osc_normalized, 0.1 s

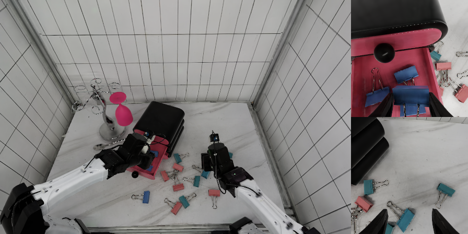R 301 -217 146, 75 6 -66, 9 -100 1, 61. L 306 58 154, 56 -33 -76, -52 -86 -1, 50. Camera -115 -57 901, 65 -1 -76, -1 -100 0

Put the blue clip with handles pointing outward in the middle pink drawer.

[0.000, 0.000, 0.000, 0.000, 0.000, 0.000, -0.29, 0.001, 0.001, -0.049, 0.000, 0.000, 0.000, 0.82]
